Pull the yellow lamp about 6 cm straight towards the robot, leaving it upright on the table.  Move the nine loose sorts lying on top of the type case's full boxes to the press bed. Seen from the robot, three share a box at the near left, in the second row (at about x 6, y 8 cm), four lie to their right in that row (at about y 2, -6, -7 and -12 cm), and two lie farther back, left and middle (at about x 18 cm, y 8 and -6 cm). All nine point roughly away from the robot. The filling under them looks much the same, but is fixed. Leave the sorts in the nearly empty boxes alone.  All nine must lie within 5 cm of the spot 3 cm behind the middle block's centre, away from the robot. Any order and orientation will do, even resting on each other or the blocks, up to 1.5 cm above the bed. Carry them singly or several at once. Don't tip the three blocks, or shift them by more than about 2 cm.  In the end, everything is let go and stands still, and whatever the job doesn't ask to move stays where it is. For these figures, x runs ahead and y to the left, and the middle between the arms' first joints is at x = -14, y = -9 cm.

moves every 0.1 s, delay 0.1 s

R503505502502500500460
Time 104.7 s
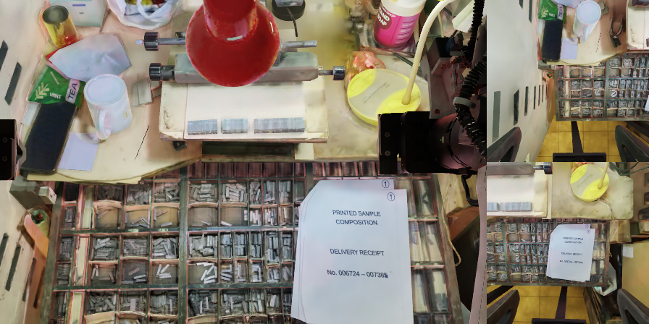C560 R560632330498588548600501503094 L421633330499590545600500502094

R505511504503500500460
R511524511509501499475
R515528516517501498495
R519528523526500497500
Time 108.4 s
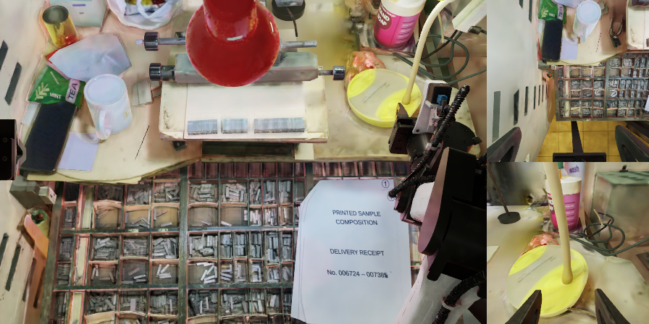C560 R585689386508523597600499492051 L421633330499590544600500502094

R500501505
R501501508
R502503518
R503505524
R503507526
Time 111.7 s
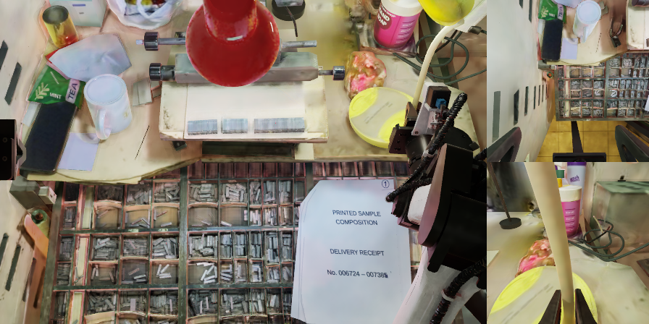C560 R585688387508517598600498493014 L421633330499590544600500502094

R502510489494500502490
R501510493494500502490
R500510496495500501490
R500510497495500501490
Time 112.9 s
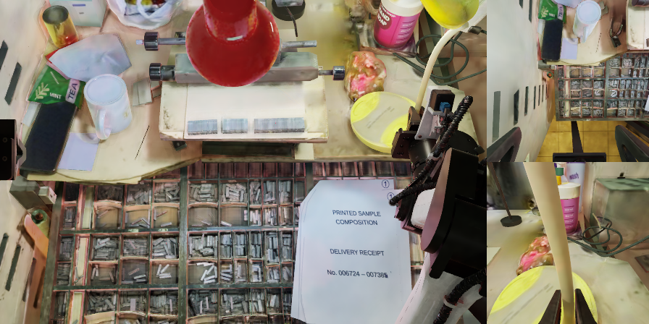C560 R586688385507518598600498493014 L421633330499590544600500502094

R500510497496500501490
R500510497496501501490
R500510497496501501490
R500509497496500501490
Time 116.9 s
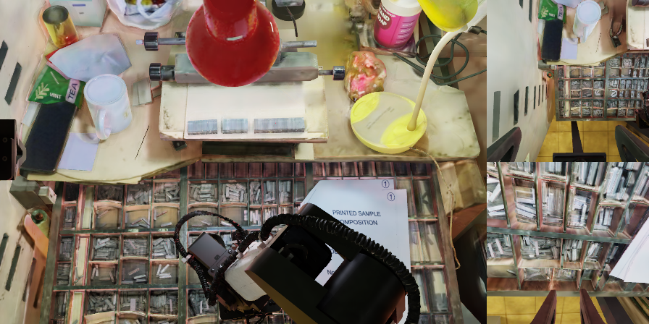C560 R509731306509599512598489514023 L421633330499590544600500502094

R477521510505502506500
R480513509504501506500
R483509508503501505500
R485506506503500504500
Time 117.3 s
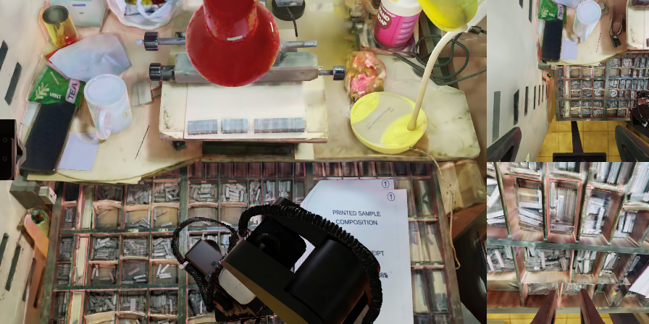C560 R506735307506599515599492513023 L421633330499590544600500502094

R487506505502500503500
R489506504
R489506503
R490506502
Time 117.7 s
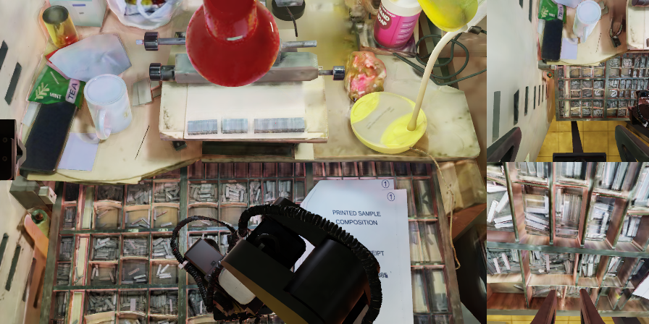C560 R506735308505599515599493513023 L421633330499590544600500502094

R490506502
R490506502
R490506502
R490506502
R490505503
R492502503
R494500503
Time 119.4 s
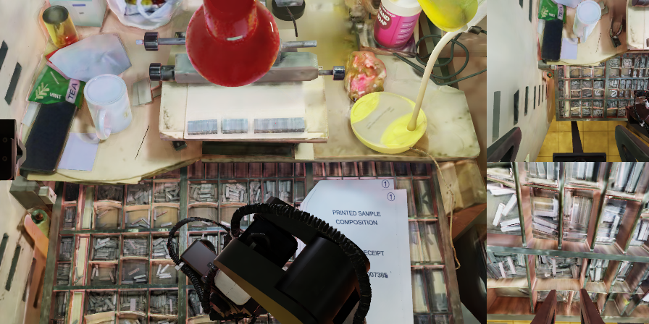C560 R503737308504599516599494513023 L421633330499590544600500502094

hold
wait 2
R493507503502500502500
R485513507505499505500
R484516508505499506500
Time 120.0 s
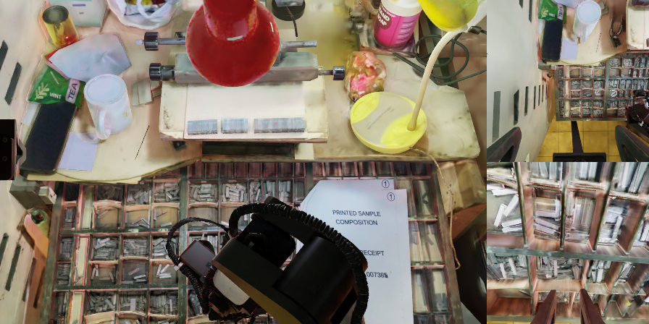C560 R502739308503599516599495513023 L421633330499590544600500502094

R485515509505499506500
R489511510505500505500
R491510509504500505500
R494508507503500504500
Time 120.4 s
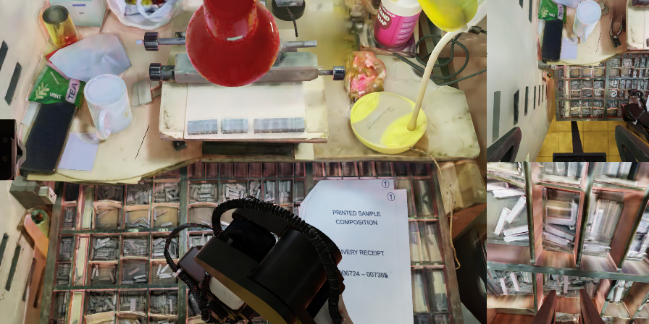C560 R500744309500598519599498514023 L421633330499590544600500502094

R496506506503500503500
R498504504
R500503503501501501500
R502505501501501500500
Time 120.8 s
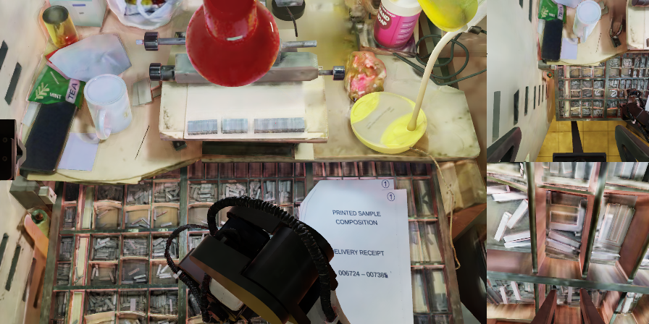C560 R499745310498598520599499514023 L421633330499590544600500502094

R505507500500501499500
R505507500500501499478
R504506500500501499478
R501506501500500501493
R501506500
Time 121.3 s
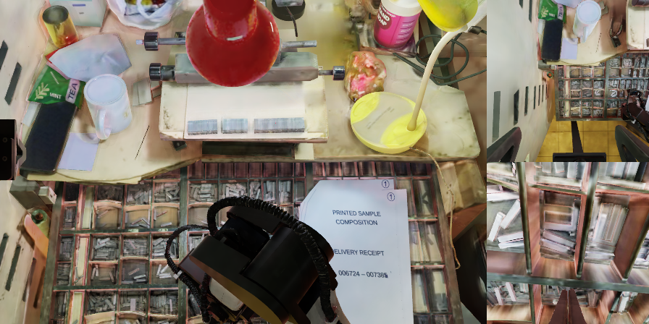C560 R500745310500598520599497513002 L421633330499590544600500502094

R501506500
R501506500
R501506500
R501506500
R501506500
R501506500
R501506500
R501506500
R501506500
R501506500
R501496499
R500486498
R498467500501499501499
R495447502503498503499
R495423506509495506499
R500413505513491507499
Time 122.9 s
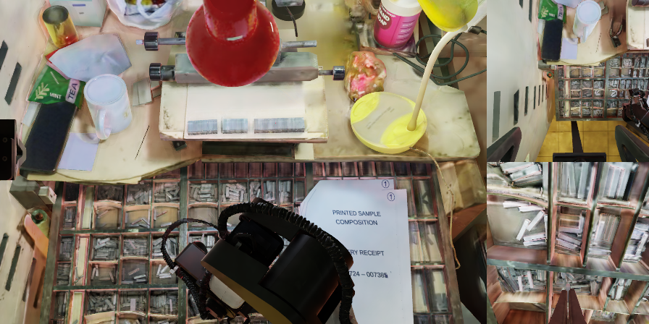C560 R496733312493596525599503514002 L421633330499590544600500502094

R510414505517488505499
R515418509519485503499
R518424515522484502499
R520428520524484501499
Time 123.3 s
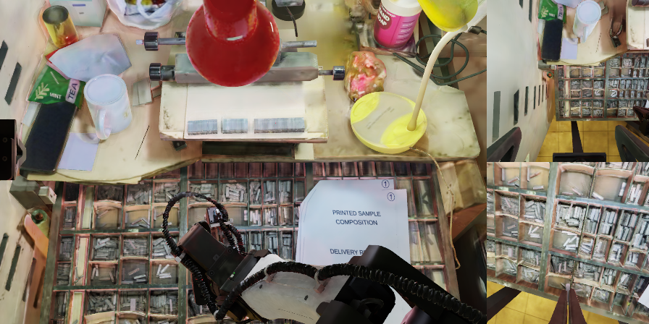C560 R493705316475588541595515527002 L421633330499590544600500502094

R523431526526484501499
R523433530527484500499
R521433534528483501499
R515431536528481502499
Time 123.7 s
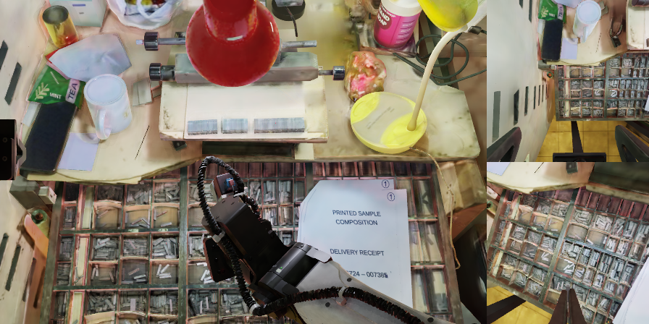C560 R500684326465573558591512540002 L421633330499590544600500502094

R509429542530480503499
R503423549532479505499
R497423561534478506499
R493426570535478506499
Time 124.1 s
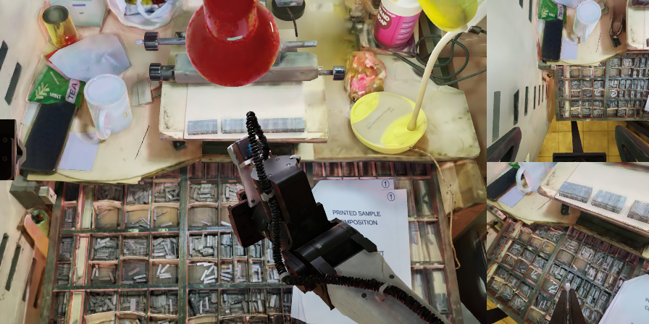C560 R505670341455560566585506553002 L421633330499590544600500502094

R487442578531480504499
R483454581527482503499
R482464576522486503499
R484471571519490502499
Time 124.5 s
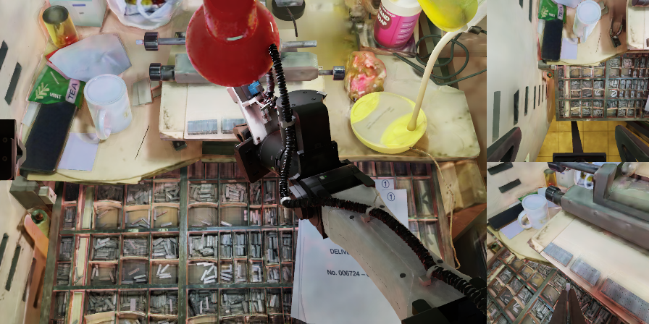C560 R502664366444549567577500564002 L421633330499590544600500502094

R488482554517493502499
R492491543515495502499
R496494528513497501499
R499491520512498501499
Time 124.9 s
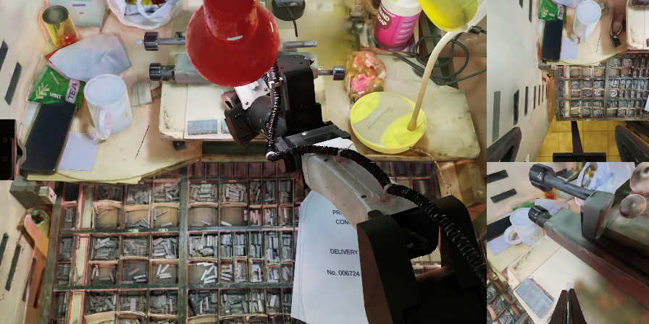C560 R498669379441546566575499567002 L421633330499590544600500502094

R501499507505500500499
R503512496498501498499
R503511496498501498499
R505511497498502498499
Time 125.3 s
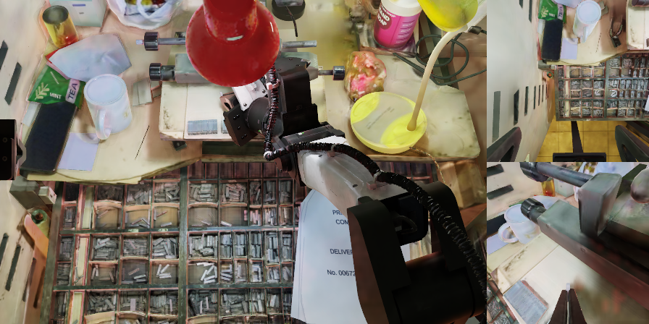C560 R497671380441547566575499567002 L421633330499590544600500502094

R505509498
R505507499
R505506499
R505505499
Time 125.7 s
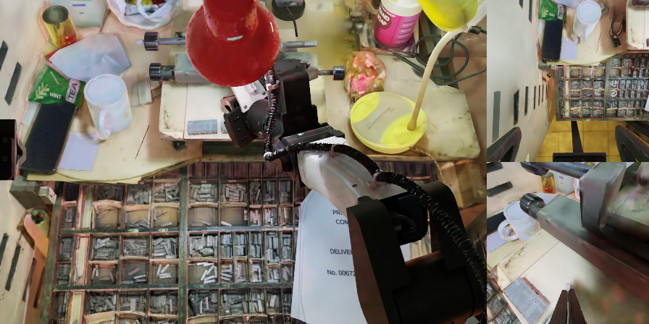C560 R498672379442548566575500567002 L421633330499590544600500502094

R505505499
R505505499
R504505499
R504505499
R504503500
R503501500
R503501501
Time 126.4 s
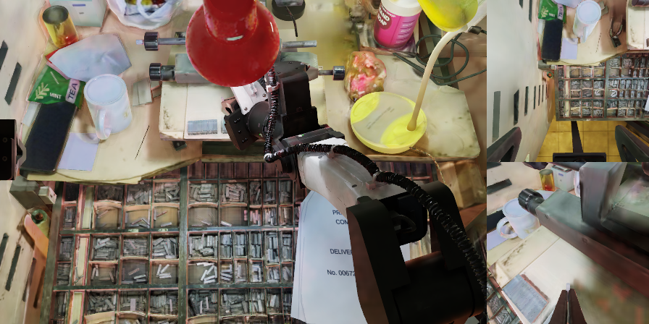C560 R498673379442549565575500566002 L421633330499590544600500502094

R503501501
R503501500
R503501500
R503501500
R503501501
R503501501
R503500501
R502499501
R502499501
R502499501
R502499501
R502499501
R502498502
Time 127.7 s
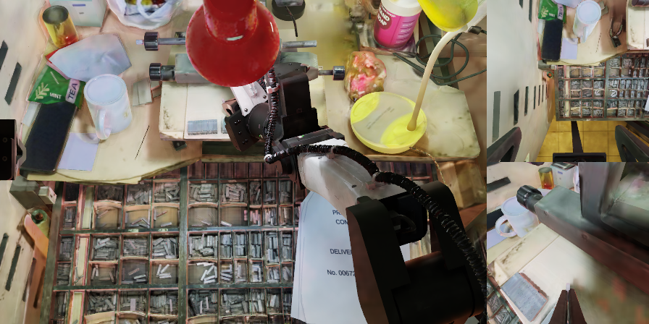C560 R498674379443549565575500566002 L421633330499590544600500502094

R501496502
R501496502
R501496502
R501501502
R501505502500500500499
R501505503500500500532
R500502504501500500532
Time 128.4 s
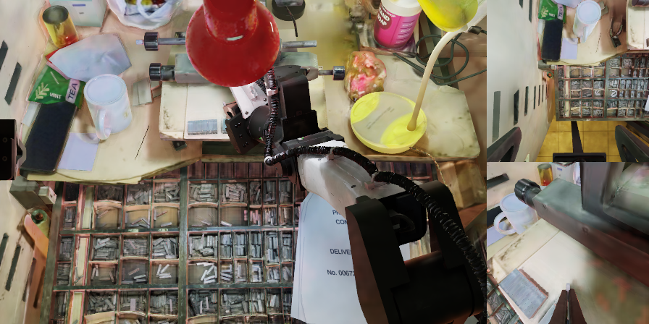C560 R499676378443551565575501566012 L421633330499590544600500502094

R500490503504500501521
R501480502506500501500
R501468501508500502500
R501456500511500503500
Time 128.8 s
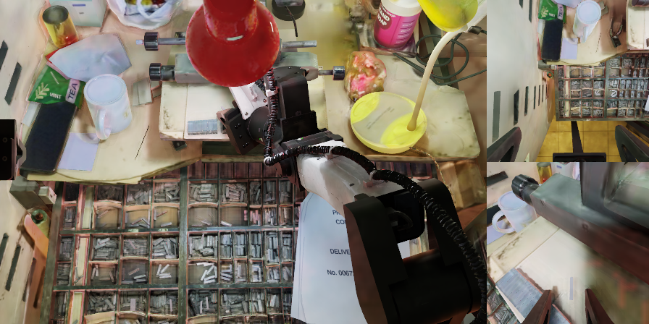C560 R499676378443551565576501565033 L421633330499590544600500502094

R502457494511500503500
R502460487510500503500
R504469472508500502500
R504475462507500502500
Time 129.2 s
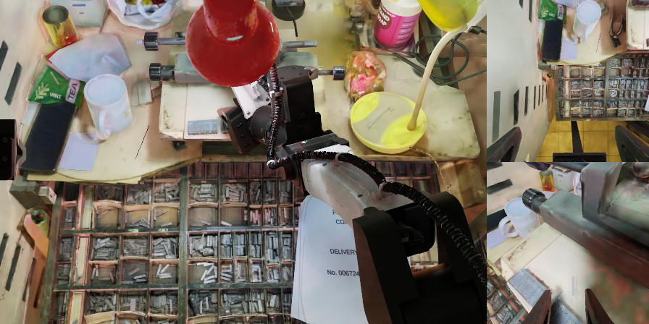C560 R500671375443548567576499565033 L421633330499590544600500502094

R503479445505501501500
R501478436503503500500
R500484433498507498500
R501494434491511496500
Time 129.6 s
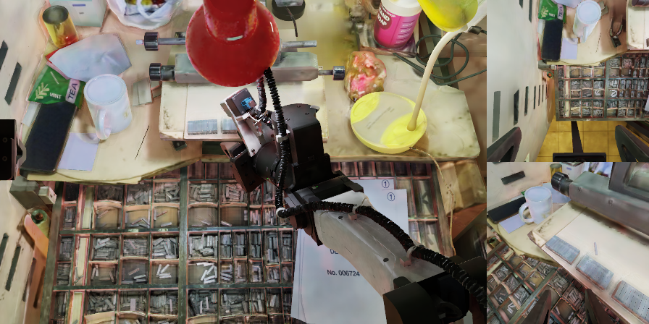C560 R500669354444549567576498565033 L421633330499590544600500502094

R503510440484514494500
R506525443480517492500
R507536450478519490500
R507540453477520489500
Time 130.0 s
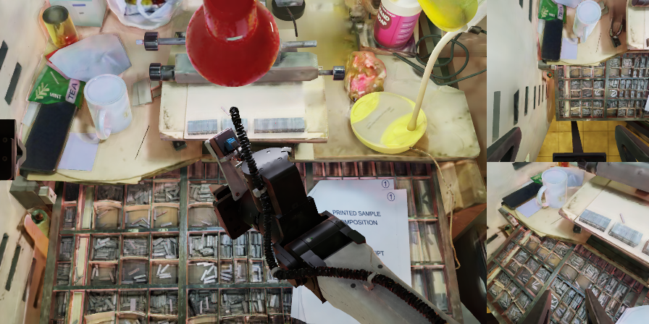C560 R497673335453562563581502559033 L421633330499590544600500502094

R505540462479521489500
R503542468479522490500
R500544475480521490500
R496541480481521491500
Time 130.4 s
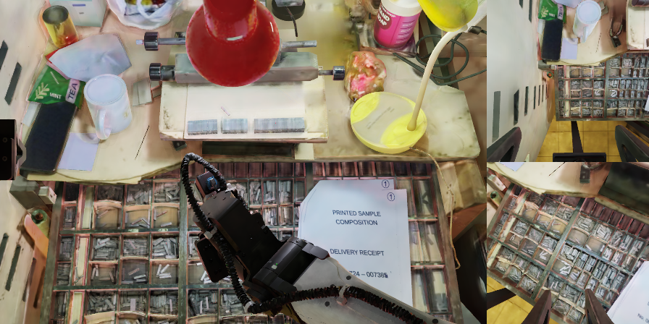C560 R495689321471581551589502546033 L421633330499590544600500502094

R492536485483521492500
R490536487483520493500
R490541486483519492500
R491545484483519492500
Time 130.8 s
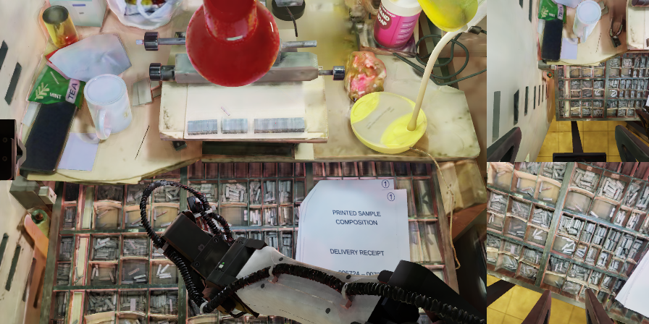C560 R491703315488592538595500530033 L421633330499590544600500502094

R491551483482517492500
R492556483482517493500
R492555485485514495500
R491552487488510497500
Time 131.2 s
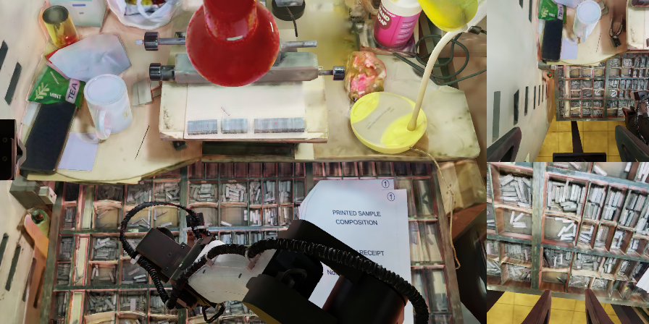C560 R490722310504597522599492515033 L421633330499590544600500502094

R489541491494506501500
R487533496497504503500
R488522499499502504500
R491516499499501503500
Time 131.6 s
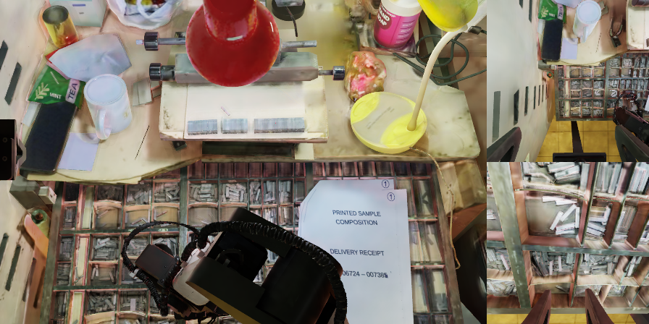C560 R489735308506598518599492511033 L421633330499590544600500502094

R493508499
R495504498
R497502497
R499501496
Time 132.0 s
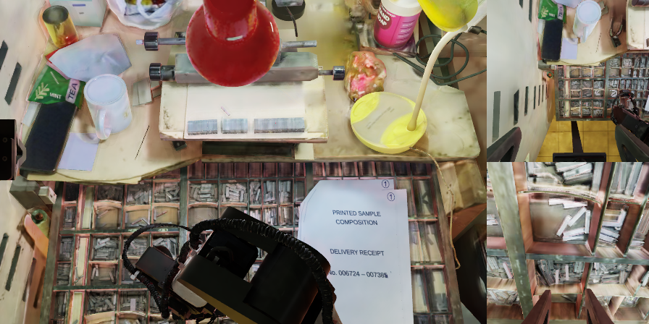C560 R487737309503598519599495510033 L421633330499590544600500502094

R500502495
R500502495
R501502495
R501502495
R501501495
R501501495
R501502495498500498500
R501501495
R501501495
R501501495497500498500
R502501496498500498500
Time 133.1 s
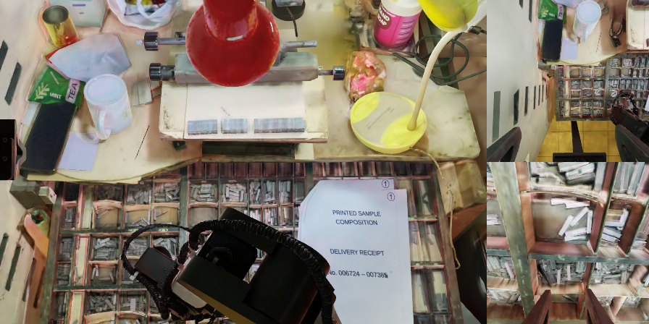C560 R487737308503598519599495510033 L421633330499590544600500502094

R501501496
R501501496
R501501496
R502501496
R502501496498500498500
R502501496498500498500
R502502496497500498500
R502501496497500498500
R501501497
R500501497
R500501497
R496505498499500501500
R491509500500499502500
R491513500500499503500
R492515500
R493513501500500503500
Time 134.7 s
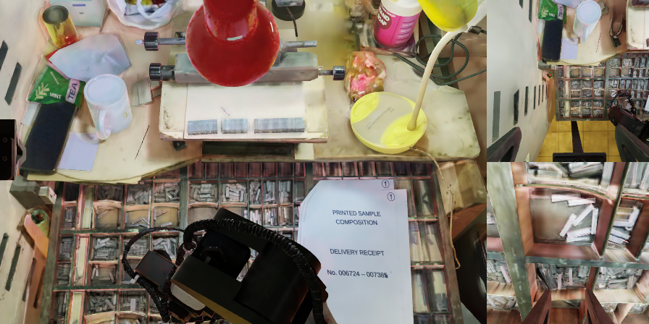C560 R486741308502598519599495511033 L421633330499590544600500502094

R494512502
R494509502
R496508501
R498506500
